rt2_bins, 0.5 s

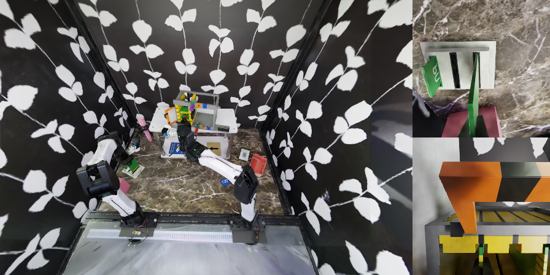R 426 64 388, 99 15 0, 0 -1 100, 3. L 292 427 121, 0 0 -100, -41 -91 0, 3. Camera -125 -57 908, 64 0 -77, 2 -100 2

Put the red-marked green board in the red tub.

0 79 135 127 128 128 128 255 128 128 128 128 128 128 255
